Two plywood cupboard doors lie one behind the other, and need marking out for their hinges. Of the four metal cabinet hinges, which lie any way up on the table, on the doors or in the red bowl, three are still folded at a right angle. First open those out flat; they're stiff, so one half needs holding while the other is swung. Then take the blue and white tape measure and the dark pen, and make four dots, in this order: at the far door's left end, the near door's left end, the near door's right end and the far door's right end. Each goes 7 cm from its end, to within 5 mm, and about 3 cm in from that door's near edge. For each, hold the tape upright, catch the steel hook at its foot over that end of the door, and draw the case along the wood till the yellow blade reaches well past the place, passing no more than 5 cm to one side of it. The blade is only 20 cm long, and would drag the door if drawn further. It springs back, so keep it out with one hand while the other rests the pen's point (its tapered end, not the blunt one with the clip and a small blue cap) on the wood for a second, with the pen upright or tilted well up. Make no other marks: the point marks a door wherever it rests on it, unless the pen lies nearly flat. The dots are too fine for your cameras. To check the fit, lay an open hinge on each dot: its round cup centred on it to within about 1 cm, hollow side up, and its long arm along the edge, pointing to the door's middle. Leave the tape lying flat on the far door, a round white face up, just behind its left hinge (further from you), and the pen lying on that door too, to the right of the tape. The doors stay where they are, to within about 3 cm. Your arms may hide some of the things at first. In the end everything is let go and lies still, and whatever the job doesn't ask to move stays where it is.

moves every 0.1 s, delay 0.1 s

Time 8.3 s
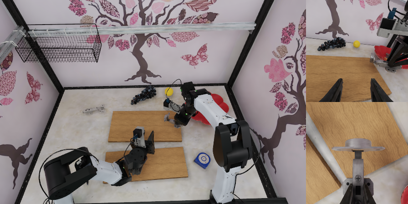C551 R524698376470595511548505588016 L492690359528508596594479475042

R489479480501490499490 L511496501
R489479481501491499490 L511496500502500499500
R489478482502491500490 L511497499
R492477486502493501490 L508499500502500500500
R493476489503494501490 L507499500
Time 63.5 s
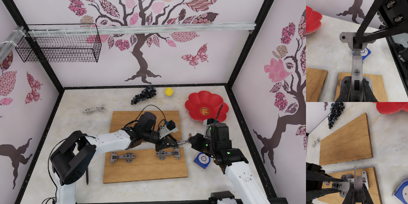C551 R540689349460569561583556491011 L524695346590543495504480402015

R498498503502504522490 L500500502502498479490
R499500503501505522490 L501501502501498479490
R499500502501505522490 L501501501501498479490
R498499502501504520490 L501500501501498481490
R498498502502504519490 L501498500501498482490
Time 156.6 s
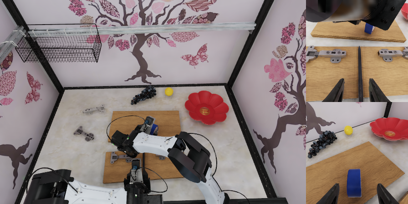C551 R496694368542542581587507451058 L480701319502549587600497499037

R540495501495508505500 L463481514501504504500
R534497499495507506500 L467480514501504503500
R533497497495506507500 L465479515501505502500
R524498498496504505500 L478485511500505501500
R517502490496501505500 L480488514500507502524
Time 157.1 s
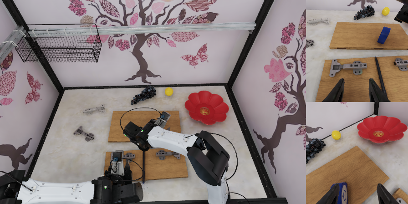C551 R511689368545549575581513442058 L464692324503547588600500497037

R511506483495498505500 L482490518499509502524
R508509485496498503500 L486494514498508501513
R496510479496494504500 L498492519499511499500
R486514472497491504500 L508496524500514500500
R484517468496489503500 L508499527500514500500
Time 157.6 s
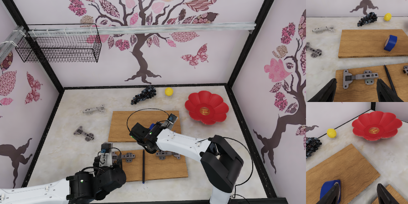C551 R515689362541554574581515444058 L454687331506545589600502493061

R482517466497489503482 L518497530501517497500
R481516468498489503482 L530495533502521495500
R481517468498489503490 L533496534503521494500
R480518468499488501500 L541499533504521494500
R478517468500488500500 L548499531505521493500
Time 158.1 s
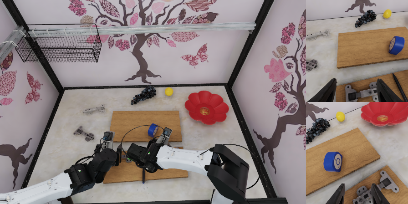C551 R508694347527557578590514459041 L454691344513548587598505483061

R480515473500490499500 L548497527506519492500
R480515475501490498500 L549494525507517491500
R481516476502490496500 L553489525508515489500
R481520474503489494500 L556489526508513488500
R486518481503492494500 L547484522508511488500
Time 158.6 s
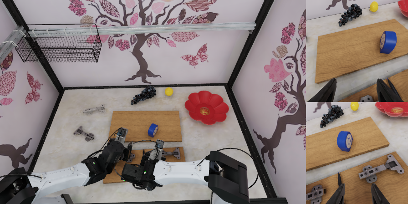C551 R498698335512558581596514476041 L466700352525550583594507467061

R487518483504493493500 L547484521508510488500
R486516483505492493500 L548485521508510488500
R484516480506491492500 L550490522507510489500
R485514483506492493500 L544490518506510490500
R488511488506493494500 L539488515506509490500
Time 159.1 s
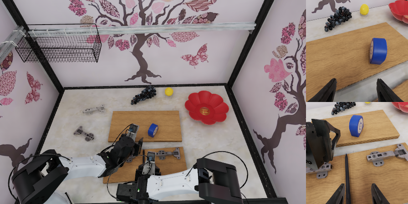C551 R492703325505557582599509488041 L476704360531547583592506462061

R489508491506495496500 L536485513506509490500
R489507493506495497500 L534486511506508491500
R490507494505496496500 L531487509505508492500
R491506496505497497500 L528487507505508492500
R492505498505497497500 L526486506505507492500
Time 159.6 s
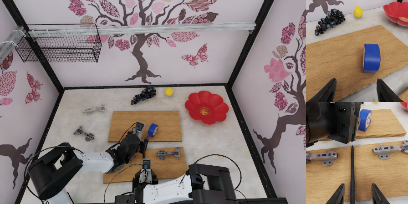C551 R488706319499555584600505497041 L484706364535545582591505458061

R492505498505497497500 L525486506504507492500
R492505498505497497500 L525487506504507493500
R492506497505497496500 L525487506504507493500
R492505498504497496500 L523488504504507493500
R493504500504498497500 L520488503504506493500
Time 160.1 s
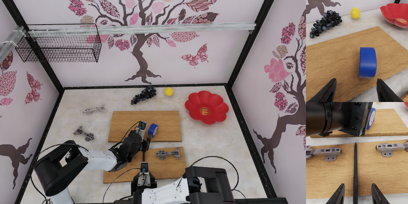C551 R486707316497554584600504501041 L487707366537544582590504457061

R495503502504499497500 L519486502504506493500
R496503502504499497500 L518485502503506493500
R496503502504499497500 L518485502503506493500
R497503503504499497500 L517485502503505493500
R497503503504499497500 L514488501503504494500
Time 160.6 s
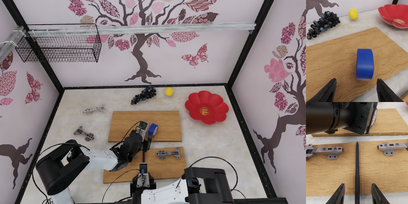C551 R485707316496553584600504502041 L489706367540543581589503455061

R498502503504500497500 L510492500502503496500
R498501502 L505497500501502498500
L502499500
hold
R502500500
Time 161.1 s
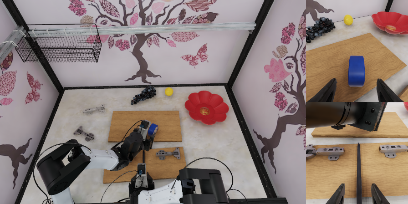C551 R484708317497550586600502503041 L492703367545539581588500452061

R502500500
R502500500
hold
hold
hold
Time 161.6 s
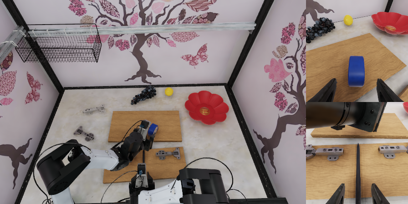C551 R485708317498550587600501503041 L492703367545539581588500452061

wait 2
R500503501 L500504502
R500505502 L501506503
R500510505 L503512508501499501500
R500515508 L506515512502498501500
R501521512 L508516517502498501500
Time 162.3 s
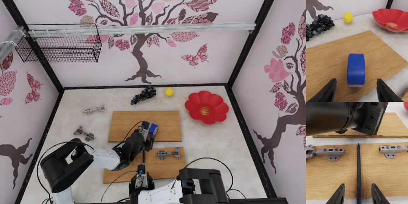C551 R484708317497550587600502503041 L493707367544540580587501451061

R502525514 L509514519502498501500
R501523516 L508507518503498500500
R499519515 L505503518503498499500
R498515515 L501500514502498499500
R498513514 L498498512502498499500
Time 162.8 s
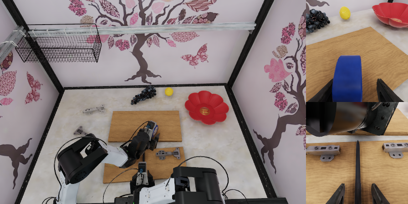C551 R484715321498550587600501502041 L498713372543541580587503451061

R499511512 L497497508
R500510510 L497498506
R501508507 L496499505
R502508506 L496499505
R502507504 L496499505
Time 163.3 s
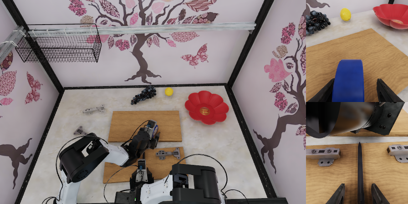C551 R483717325497549587600502503041 L498713374543540581587504452061

R503507503 L497499504
R504507503 L498499502500499499460
R504506503 L499499501500499500460
R503506502 L500499500500499500460
R501504501 L500500500500500500471
